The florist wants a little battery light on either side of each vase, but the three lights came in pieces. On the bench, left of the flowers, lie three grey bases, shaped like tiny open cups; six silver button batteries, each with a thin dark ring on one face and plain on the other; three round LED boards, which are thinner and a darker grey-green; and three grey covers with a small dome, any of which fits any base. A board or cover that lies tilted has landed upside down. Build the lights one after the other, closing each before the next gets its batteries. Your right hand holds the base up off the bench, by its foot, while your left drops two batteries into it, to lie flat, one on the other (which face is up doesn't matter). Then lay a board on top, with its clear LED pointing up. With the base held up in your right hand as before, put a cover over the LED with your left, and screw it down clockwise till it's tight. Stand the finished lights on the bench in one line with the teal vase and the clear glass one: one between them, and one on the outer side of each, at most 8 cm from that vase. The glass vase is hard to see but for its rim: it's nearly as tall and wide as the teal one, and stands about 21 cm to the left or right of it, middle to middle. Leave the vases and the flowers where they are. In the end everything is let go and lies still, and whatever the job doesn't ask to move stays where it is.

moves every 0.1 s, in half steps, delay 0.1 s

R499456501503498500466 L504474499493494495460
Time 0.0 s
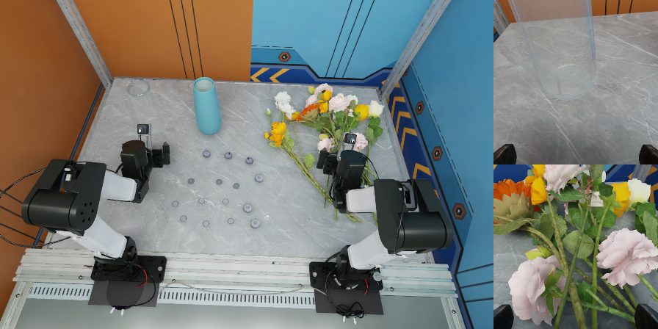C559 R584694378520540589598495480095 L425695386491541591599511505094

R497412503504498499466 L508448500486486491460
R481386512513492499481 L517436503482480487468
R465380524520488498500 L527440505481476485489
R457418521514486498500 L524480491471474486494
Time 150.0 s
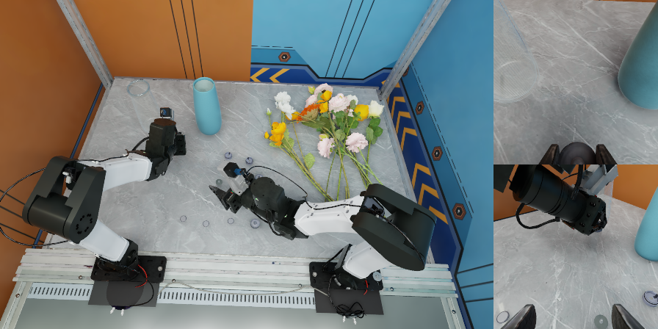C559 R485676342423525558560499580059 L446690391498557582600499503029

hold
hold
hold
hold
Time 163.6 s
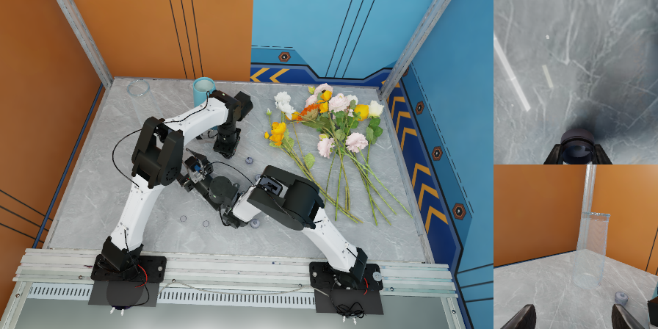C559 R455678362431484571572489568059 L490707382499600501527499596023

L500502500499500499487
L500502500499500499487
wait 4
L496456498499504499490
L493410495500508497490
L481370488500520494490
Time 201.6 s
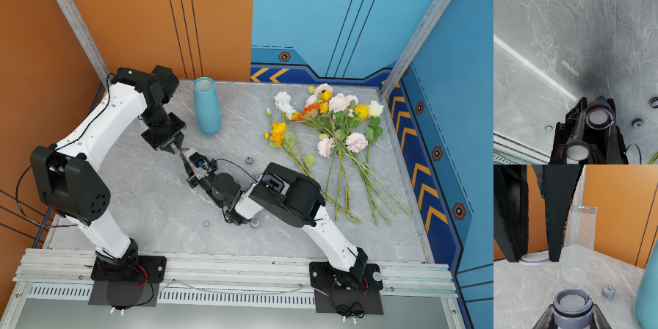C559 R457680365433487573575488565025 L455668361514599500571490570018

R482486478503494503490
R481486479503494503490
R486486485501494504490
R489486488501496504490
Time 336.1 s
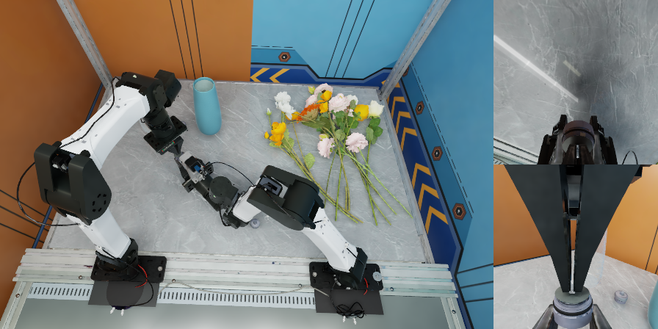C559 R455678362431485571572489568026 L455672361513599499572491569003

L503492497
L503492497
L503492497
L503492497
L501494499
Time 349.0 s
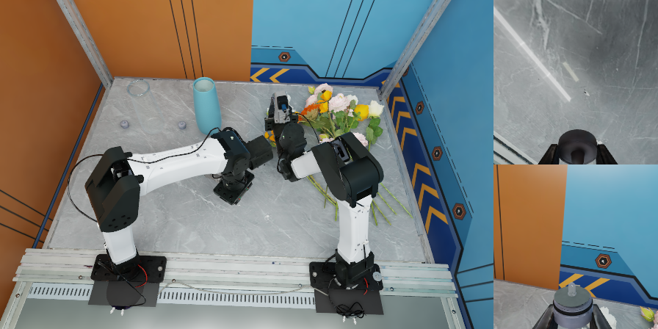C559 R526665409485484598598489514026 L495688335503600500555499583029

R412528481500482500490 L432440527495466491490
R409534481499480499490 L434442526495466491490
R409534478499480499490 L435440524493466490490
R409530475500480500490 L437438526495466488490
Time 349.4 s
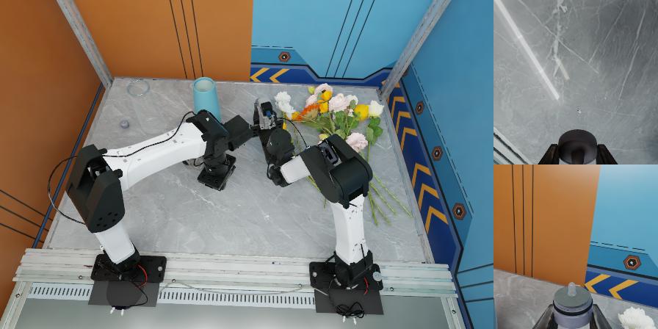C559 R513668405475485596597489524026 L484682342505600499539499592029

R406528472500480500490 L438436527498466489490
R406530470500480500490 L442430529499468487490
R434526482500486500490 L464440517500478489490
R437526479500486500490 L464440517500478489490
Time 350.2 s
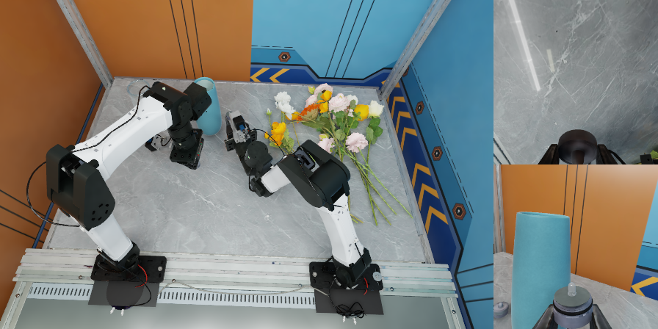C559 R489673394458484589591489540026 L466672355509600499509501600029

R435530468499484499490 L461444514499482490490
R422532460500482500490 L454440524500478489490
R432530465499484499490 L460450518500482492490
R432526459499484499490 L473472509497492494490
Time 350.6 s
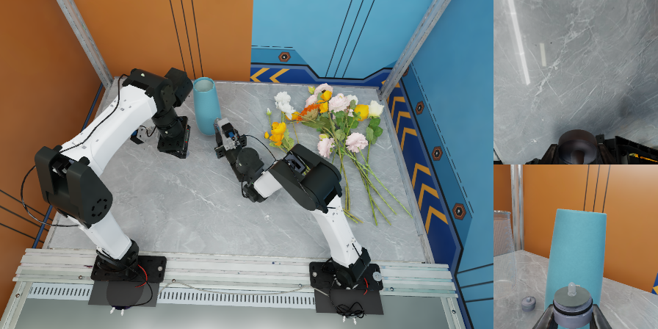C559 R480675388452484586588489547026 L458666360512599502497499600029

R438522457499484499490 L480490505496500496490
R430522448499482499490 L480496511497502494490
R442524458500484497490 L485492511
R444524454500484497490 L496488504500502494490
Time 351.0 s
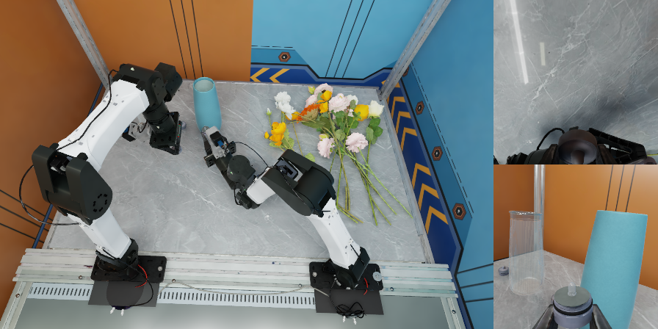C559 R471676381445484582584489554026 L454667361512599499496501600029

R445520450500484497490 L506484500502504493490
R438518442499482499490 L507484499503502494490
R445518450499484499490 L509484497503502494490
R452518454499486499490 L509484497503502494490
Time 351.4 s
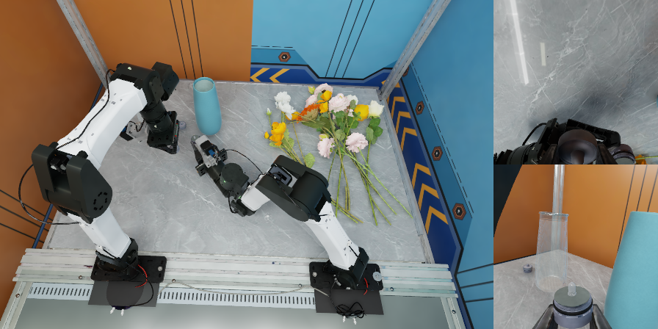C559 R464676372439484577579489560026 L454667361512599499497502600029

R463518466500488497490 L507484499
R466518469500490497490 L504486499
R467520468500490497490 L502490496
R469520472500490497490 L499494496
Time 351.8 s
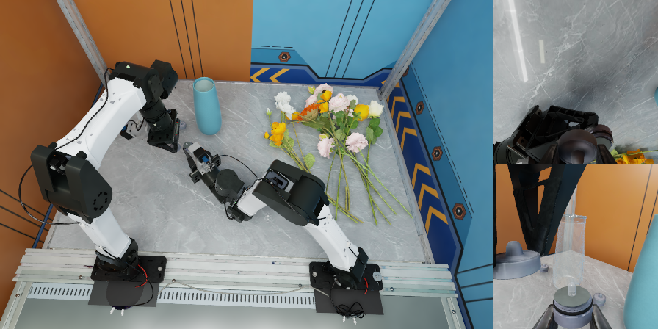C559 R460676368436483575577490563026 L455665361514599500497501600029

R474520478500492497490 L499496496
R477520481499492496490 L499496499
R477520481499492496490 L499496499
R475520479499492496490 L499496499
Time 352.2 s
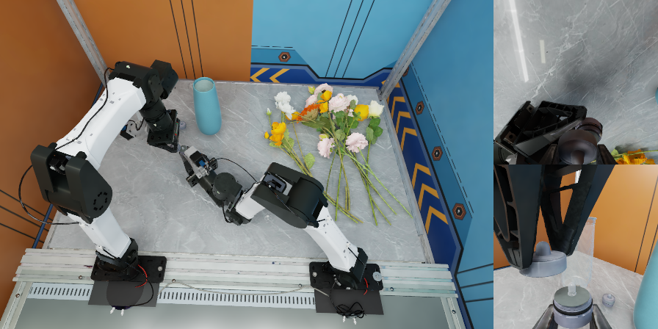C559 R458676365434483573575490565026 L455665361514599499497501600029

R475520479499492496490
R478520485499494496490
R482520489499494496490
R486520494
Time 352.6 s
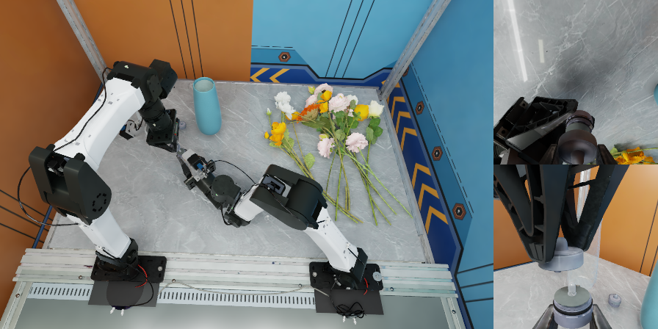C559 R457676363433483572574490566026 L455665361514599500497500600029

R485520495
R485520495
R485520495
R487520495
R490518495
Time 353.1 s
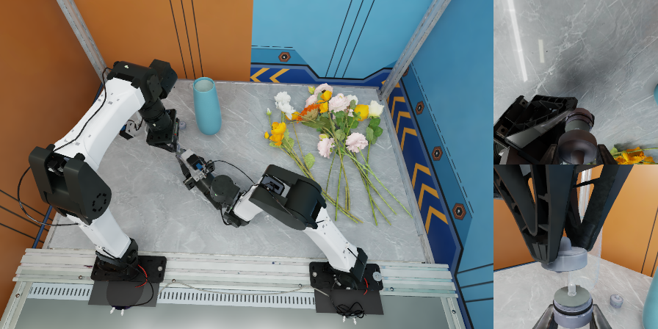C559 R456677363432483571573489567026 L455665361514599500497500600029

R494512497
R497506500
hold
hold
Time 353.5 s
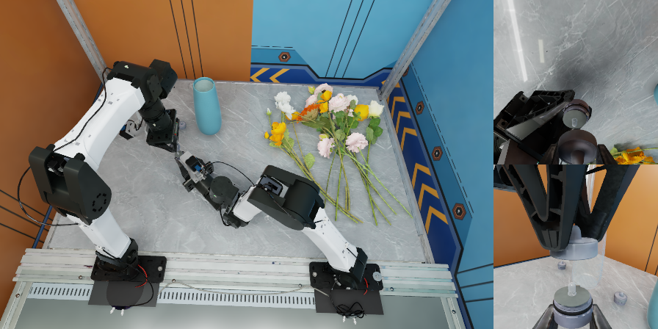C559 R455678362431484571572489568026 L455665361514599500497500600029

hold
hold
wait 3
L501510499
L504518499
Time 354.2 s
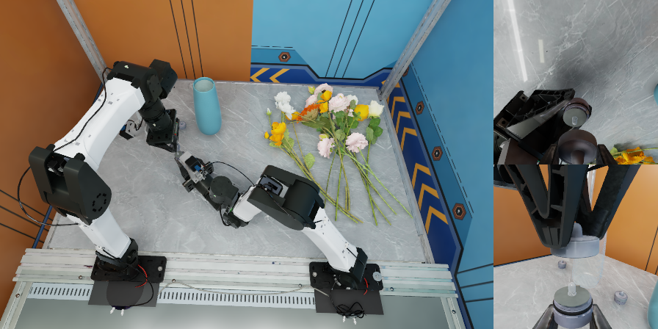C559 R455678362431485571572489568026 L455665361514599500497500600029

L504522499
L507518505
L508514506
L510512507
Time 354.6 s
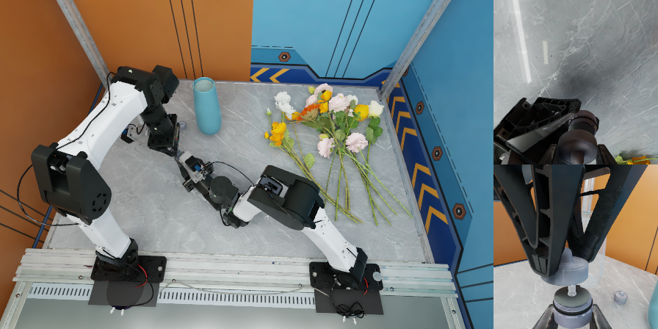C559 R455678362431485571572489568026 L454669360513599497497503600029

L511512506
L511506506
L508500506
L507496505
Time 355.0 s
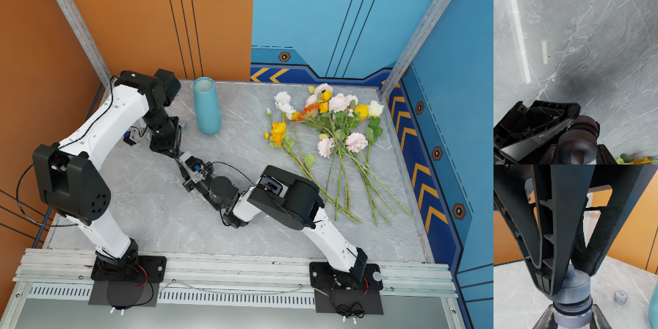C559 R455679362431485571572488568026 L455671360513599498498502600029

L504496504
L506496503
L506496503
L506496503
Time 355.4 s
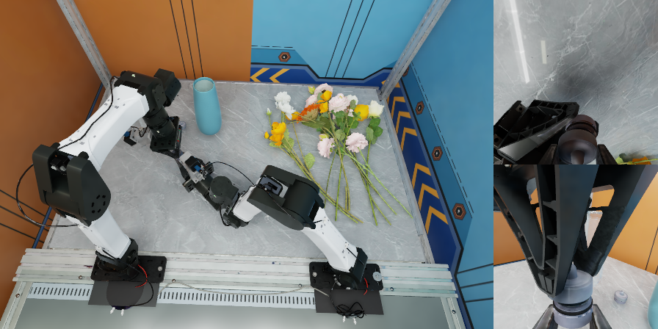C559 R455679362431485571572488568026 L455671360514599499498501600029

hold
hold
hold
hold
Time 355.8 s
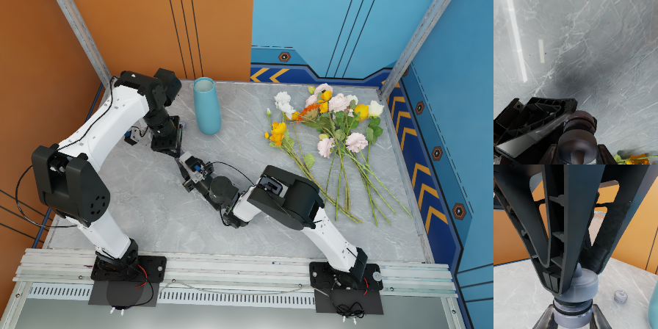C559 R455679362431485571572488568026 L456670361514599500497500600029

hold
L494502500
L490502501
L490502501
L491500503
L494500503
L494500503
L494498503
L494498503
L494498503
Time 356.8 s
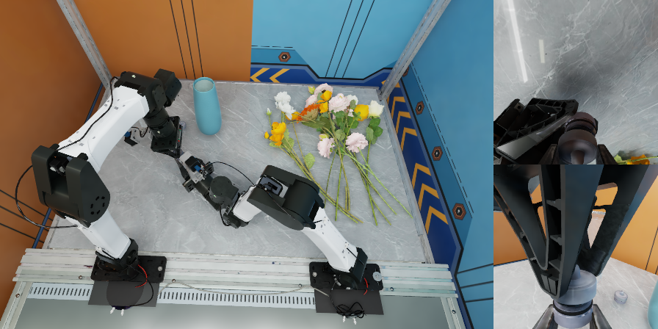C559 R455679362431485571572488568026 L455671360514599500497501600029

L496498501
hold
hold
hold
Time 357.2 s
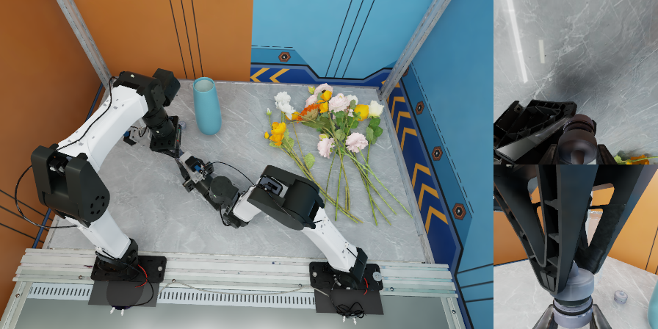C559 R455679362431485571572488568026 L455671361514599500498500600029

L503506500
L503510500
L506516500
L506520500
L508522500
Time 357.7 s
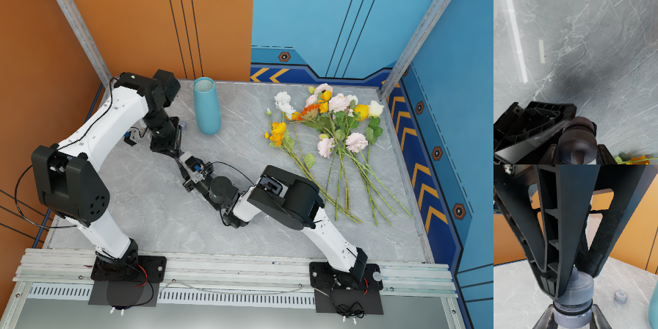C559 R455679362431485571572488568026 L455672361515599500498500600029

L504518499
R500496500 L504516499
R500494497 L503512497
R500492497 L503512497
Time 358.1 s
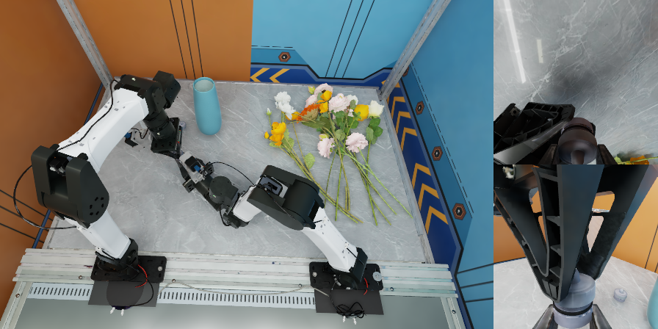C559 R455679362431486571572488568026 L455673361515599501498499600029

R500492497 L503512497
R499494499 L503512497
R499492499 L501510499
L500506500
L500504500
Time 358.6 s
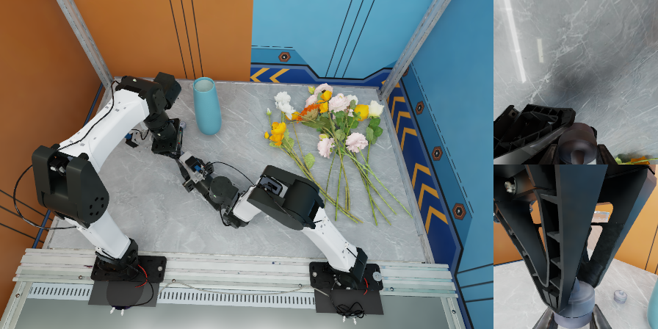C559 R455679362431485571572488568026 L456674361515599501498500600029

L500504500
L500504500
L500504500
L500504500
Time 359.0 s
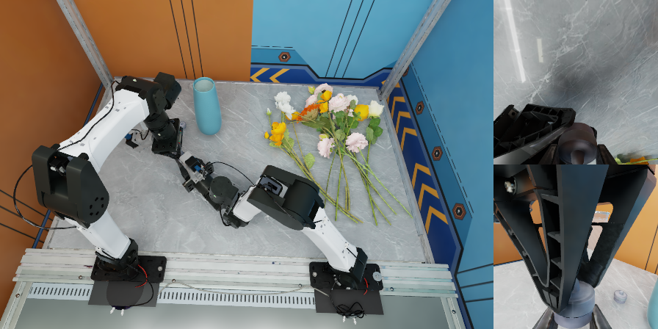C559 R455679362431485571572488568026 L456674361515599501497500600029

L500504500
L500504500
L500504500
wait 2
R500496500
R500494500
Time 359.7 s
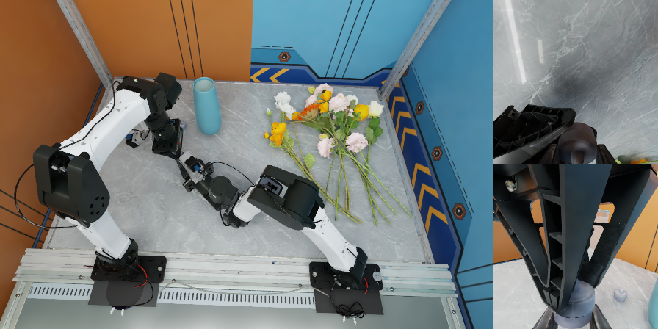C559 R455679362431486571572488568026 L455674361514599500497500600029

R500494500
R500494500 L501502499497500500505
R500494500 L501504499
R500494500 L501504499504540499500
R501492499 L501502499510580499500
R501492499 L501500499516612499500
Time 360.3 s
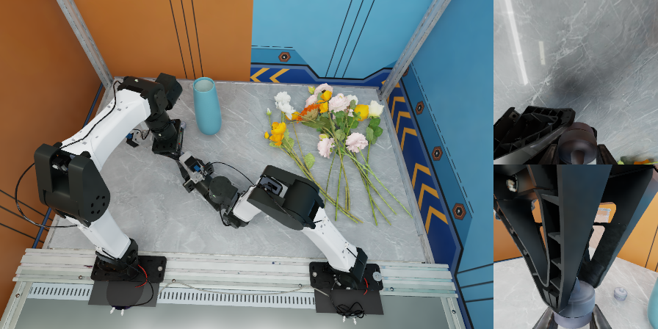C559 R455680362431487571572488568026 L455675361514599500509499600029

R501492499 L501500499518630499500
R501492499 L501500499520640498500
R501492499 L501500499520644498500
R501492499 L501500499520646498500
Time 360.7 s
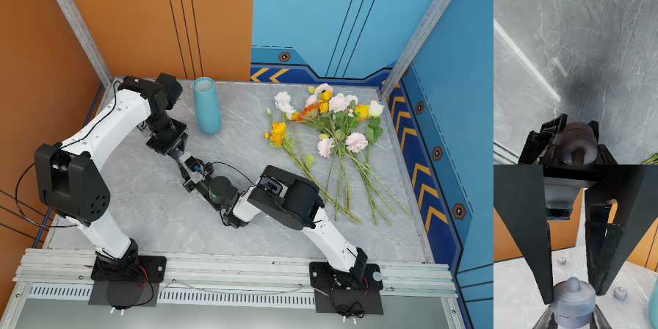C559 R455680362431487571572488568026 L456675361514599500565491576029

R500492497 L501500499521648499500
R500492497 L501500499521650499500
R499494499 L500502497521650499500
R499494499 L499502499521650499500
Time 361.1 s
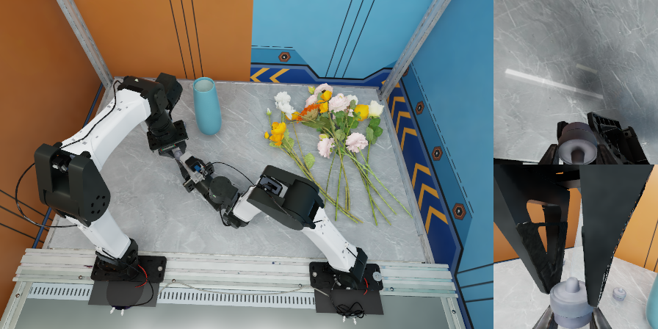C559 R455679363432486572573488567026 L456674361514599500598486511029

R497494497 L499502499521654499500
R497496497 L497502497517618501500
R496496496 L497502497511584500500
R495496494 L497502497507554502500
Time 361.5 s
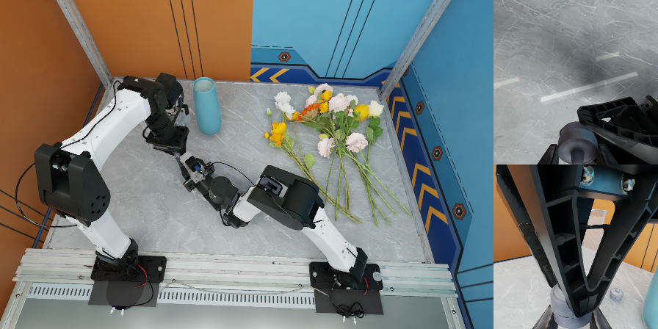C559 R456679363432486572574487566026 L456674361515599500593486467030

R495496494 L499502499506534500500
R496496496 L497502500504524502500
R496496496 L499502501504518502500
R497496497 L499502501503514500500
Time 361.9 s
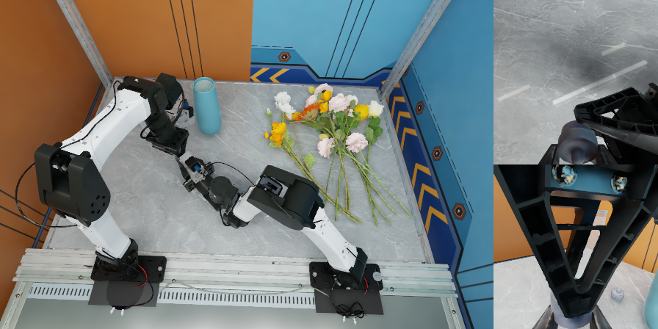C559 R455679363432486572573487567026 L455674361514599499589487457029

R497496497 L500502503503510500500
R499496499
hold
hold
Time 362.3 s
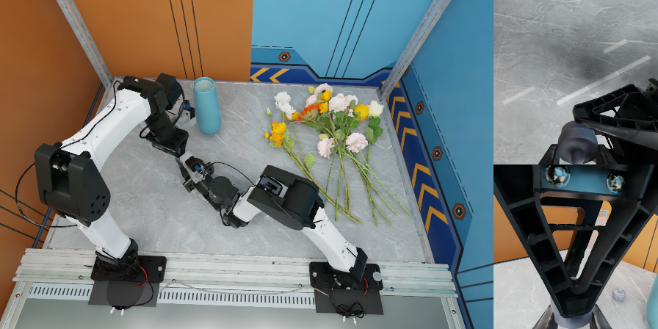C559 R455679363432486571573488567026 L455674360513599499587488452029

hold
L500502500500498500515
L500502500500498500515
L501498501501496499510
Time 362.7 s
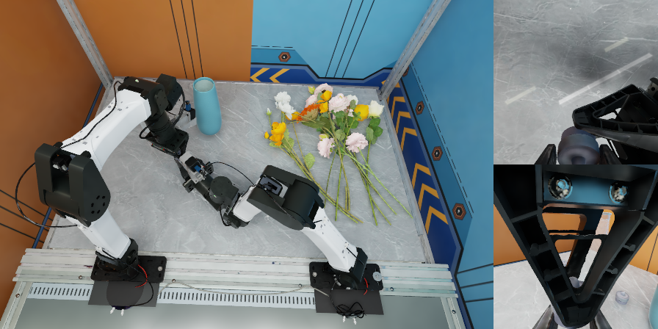C559 R454677361429482569571489570026 L455676359512599497586488450043

R505514509497508494490 L505492509503492497500
R505516509496508493490 L505492509504492496500
R505516509496508493490 L505492509504492496500
R505516509496508493490 L503470509504494496500
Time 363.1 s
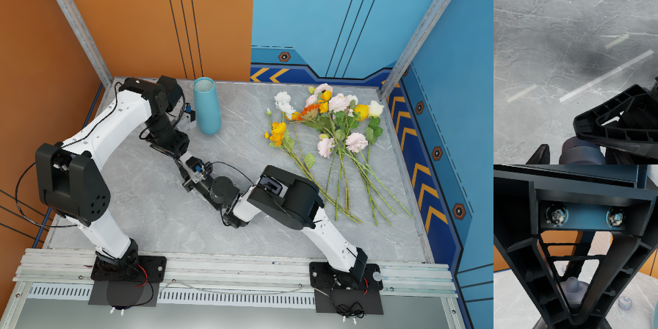C559 R454677361430482569571490570026 L455676359512599497586488451043

R504516507497506494490 L500448508503496497500
R503516506497506494490 L498446507513504488500
R501518504496504493490 L497458500521510478500
R500518503496504493490 L495476488525518471500
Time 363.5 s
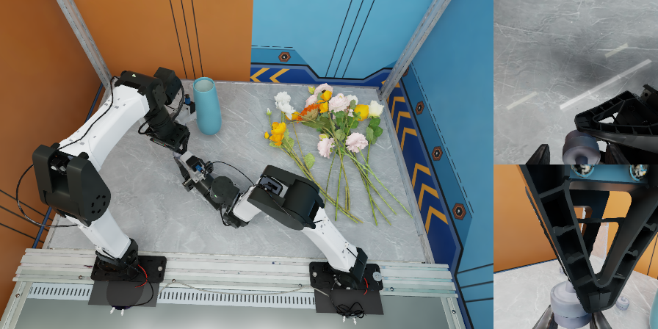C559 R455677362431482570572490569026 L456671362516599503586487450043

R500514503497502494490 L493474490532522467500
R500508503 L501466501540526463500
R500504500 L507468507541528462500
L510470507543528461500
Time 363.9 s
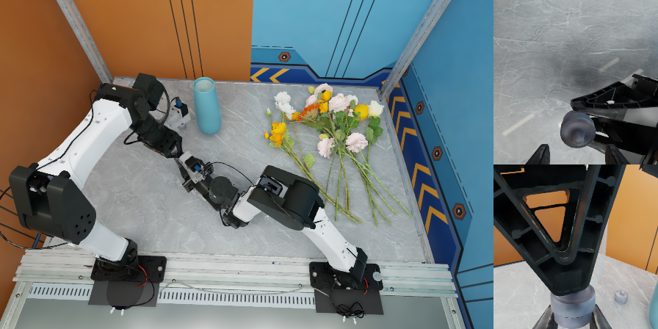C559 R455679362431485571572489568026 L454669360532594514579482441043

L510470507544530462500
L510466507545530461500
L510462510548530461500
L508462509550530459500
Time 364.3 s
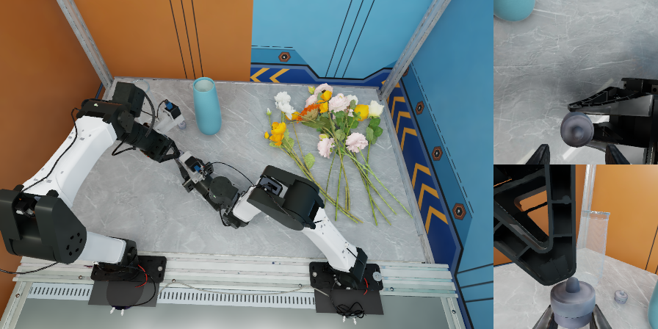C559 R455679362431485571572489568026 L453668360549584525570480431043

L508462506550532459500
L510460505551532458500
L511458503552534460500
L511456503552534460500
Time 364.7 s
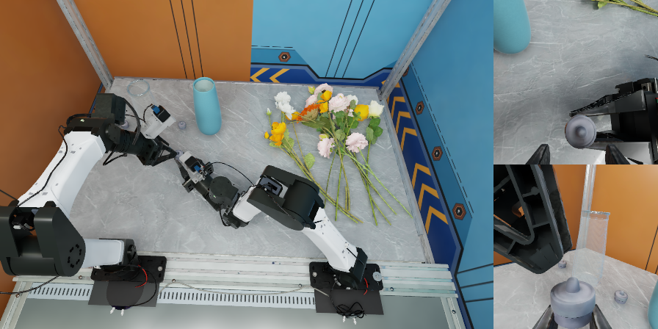C559 R455679362431485571572489568026 L452668360565569533559482421043

L510452502554534458500
L515468502542526469500
L520484498532520479500
L521494499523514487500
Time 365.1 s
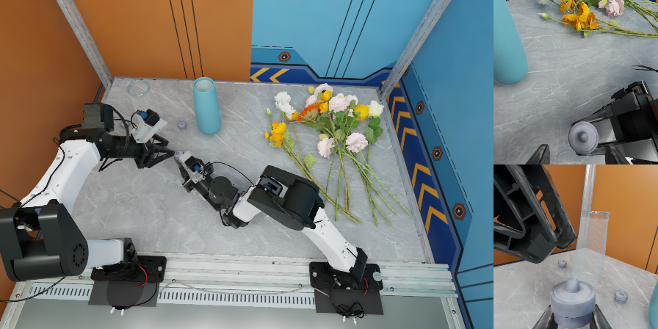C559 R455679362431485571572489568026 L452667361577553536549487414043

L517492498519510491500
L516492499514508492500
L513492499513506493500
L513496499510506493500
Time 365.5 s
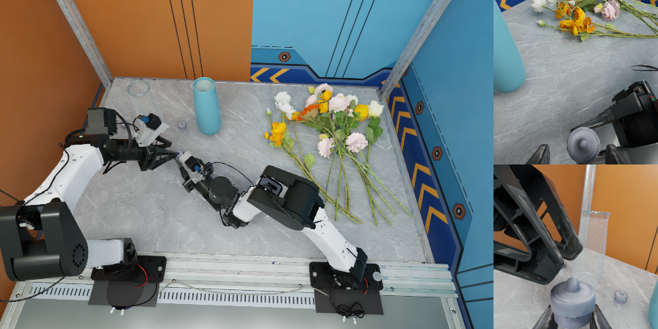C559 R455679362431485571572489568026 L453669362578551536547491412043

L514498498507504493500
L514500498507504493500
L511500498506504495500
L507494499506504495500
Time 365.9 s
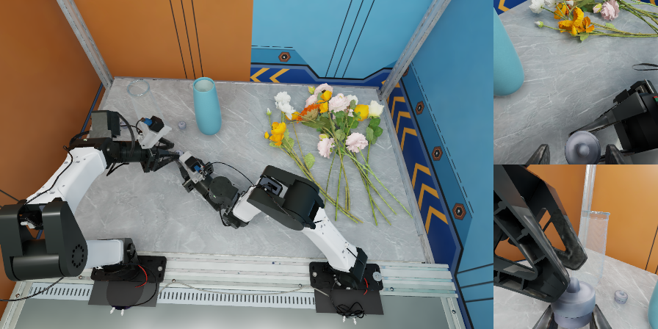C559 R455679362431485571572489568026 L455671362579550536546491412043

L504490499506504495500
L506490497504502496500
L504490496503502494500
L506492495503504494500
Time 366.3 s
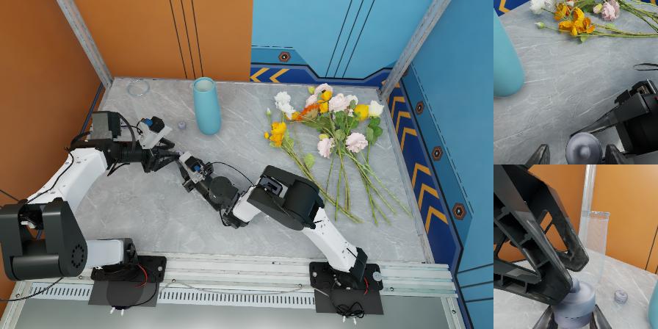C559 R455679362431485571572489568026 L455671362579549537546492412043

L504492496504504496500
L504490496504504496500
L504492496
L503494497
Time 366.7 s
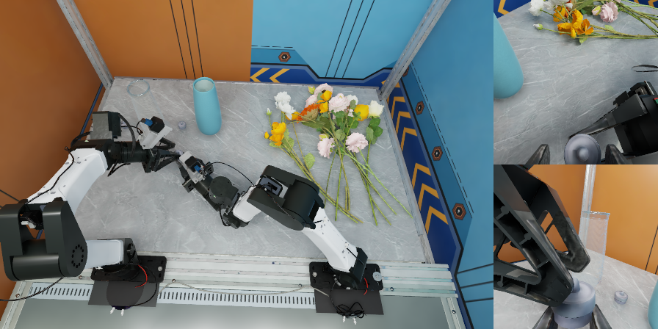C559 R455678362431485571572489568026 L455671362580548536545492411043

L500494497
L500494500
L500496500
hold
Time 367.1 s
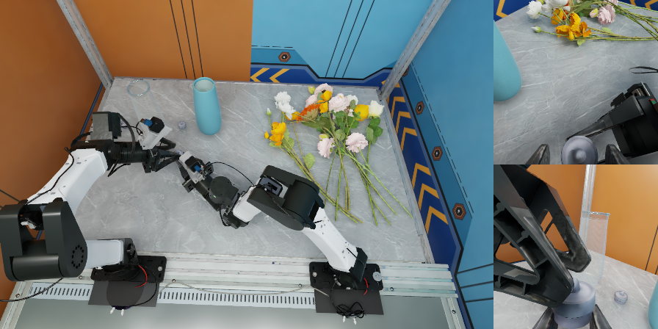C559 R455678362431485571572489568026 L456670361581547536544492411043

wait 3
L501504501
L506510503
L510514502
L510516502
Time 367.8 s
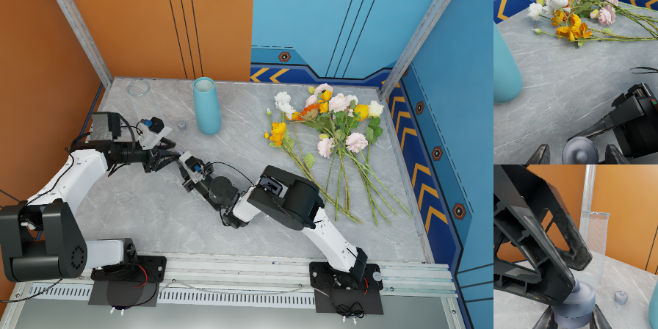C559 R455678362431485571572489568026 L456671361581547536544494410043

L506510503
L501506504
L501506504
L500506503496496501500
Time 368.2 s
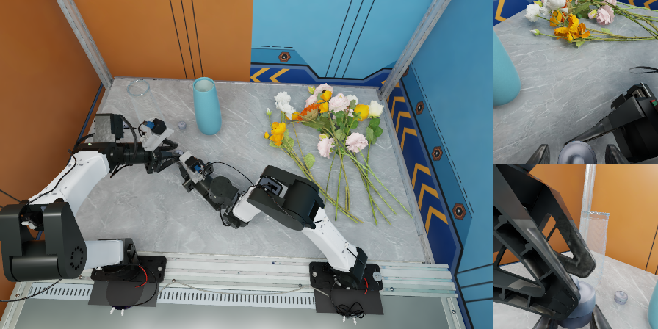C559 R455678362431485571572489568026 L457671362581546536543494410043

L500508503496496501500
L499508501496496501500
L499508501
L497504503
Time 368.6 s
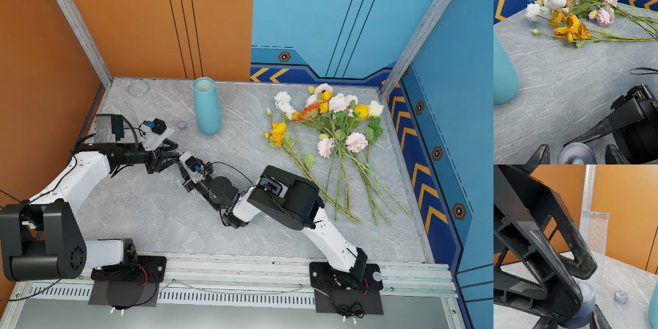C559 R455678362431485571572489568026 L457672361581546536544493411043

L497502503
L499502501
hold
hold
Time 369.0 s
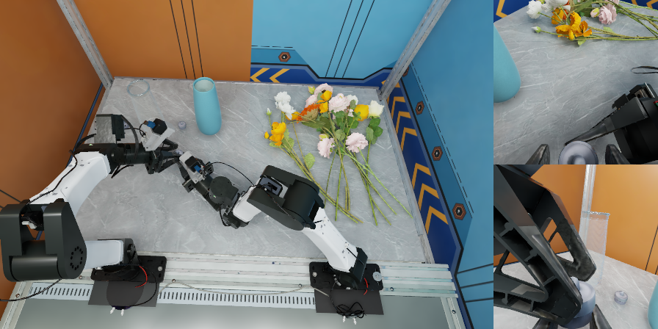C559 R455678362431485571572489568026 L457672362580547537545493411043

hold
L500500500500502500472
L500500500500502500472
L500500500500500500485
